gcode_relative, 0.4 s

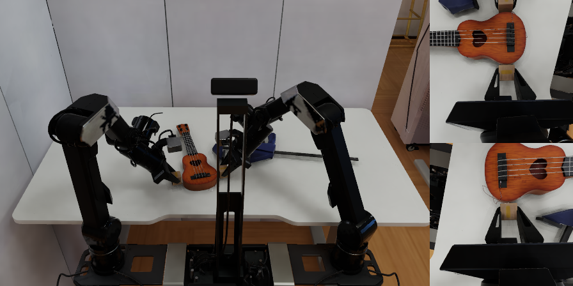R 248 8 31, -16 63 -76, 97 26 1, 29. L 211 153 33, 17 -63 -76, -97 -25 -1, 30. Camera -661 37 822, 80 0 -60, 0 -100 0

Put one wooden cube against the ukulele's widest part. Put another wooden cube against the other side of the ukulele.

T1 G91 G1 X-1.6 Y5.4 Z-7.4 A0.0 B0.1 C0.2 S54.6
T2 G91 G1 X0.7 Y-4.6 Z-7.6 A-0.2 B0.0 C0.1 S54.7
